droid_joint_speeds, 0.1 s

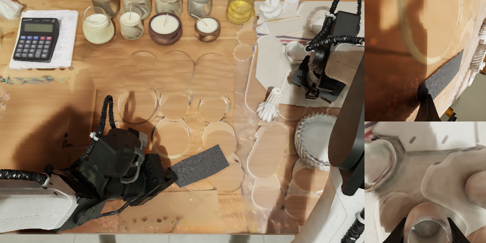R joints -17 120 77 -19 9 16, 453 -389 24, 39 -29 -87, -59 -81 1, 49. L joints -40 95 23 25 20 -70, 222 -40 12, 27 -68 -68, 26 -63 73, 0. Camera 34 -65 626, 47 0 -88, 0 -100 0

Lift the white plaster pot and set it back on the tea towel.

[0.01, -0.05, 0.03, -0.09, 0.01, 0.02, 0.54, 0.00, 0.00, 0.00, 0.00, 0.00, 0.00, 1.00]
